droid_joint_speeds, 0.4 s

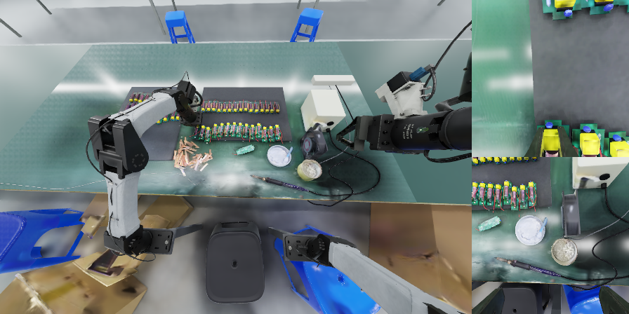R joints -10 76 94 -81 -10 -6, 281 -330 306, 46 9 -88, 0 -99 -10, 87. L joints -13 143 122 -53 -3 -9, 536 197 26, 28 -1 -96, -6 -100 -1, 14. Camera 94 -43 591, 41 4 -91, 3 -100 -3

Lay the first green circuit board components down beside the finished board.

[0.16, 0.05, -0.29, 0.31, -0.41, 0.33, 0.16, 0.02, -0.14, 0.03, -0.14, 0.17, -0.06, 0.91]
